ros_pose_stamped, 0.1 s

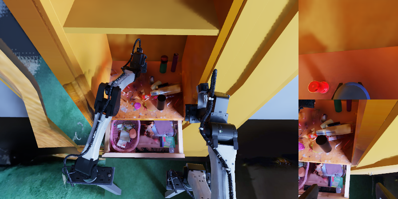R 245 -220 276, 74 10 -67, 13 -99 0, 75. L 675 54 64, 83 -4 -56, -5 -100 1, 18. Camera -127 -37 895, 54 2 -84, 5 -100 2
right_pose: {position: {x: 0.2446, y: -0.2201, z: 0.2764}, orientation: {x: -0.912, y: -0.059, z: -0.406, w: 0.027}}
right_gripper: {position: 0.0748}
left_pose: {position: {x: 0.6748, y: 0.0542, z: 0.0637}, orientation: {x: 0.884, y: -0.018, z: 0.467, w: 0.014}}
left_gripper: {position: 0.0185}

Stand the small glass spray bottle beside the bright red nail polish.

right_pose: {position: {x: 0.2446, y: -0.2200, z: 0.2765}, orientation: {x: -0.911, y: -0.059, z: -0.406, w: 0.027}}
right_gripper: {position: 0.0752}
left_pose: {position: {x: 0.6820, y: 0.0458, z: 0.0350}, orientation: {x: 0.886, y: -0.027, z: 0.462, w: 0.015}}
left_gripper: {position: 0.0056}
